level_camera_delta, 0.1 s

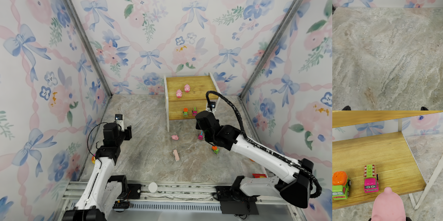R 204 603 443, 9 47 88, 99 4 -13, 28. L -246 689 434, 2 50 87, 100 0 -2, 62. Camera 869, 0 78 63, 100 1 0

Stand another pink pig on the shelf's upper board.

R512442496498493496496 L500500500500500500501
